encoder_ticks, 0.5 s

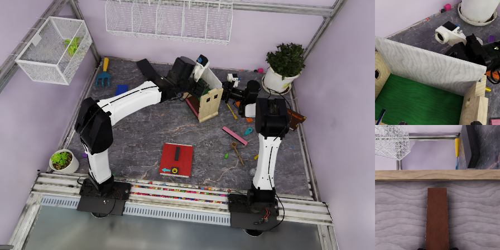R joints 4 135 75 64 -69 94, 506 -113 127, 30 95 0, -1 0 -100, 18. L joints -40 107 92 -19 0 -2, 423 -51 238, 63 -54 -56, -63 -78 5, 47. Camera -160 -30 888, 50 3 -87, 10 -100 2
2093,3584,2898,2773,1258,3122,18,1593,3262,3099,1828,2047,2020,47

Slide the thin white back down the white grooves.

2094,3612,2899,2806,1259,3123,0,1593,3262,3099,1828,2047,2020,47
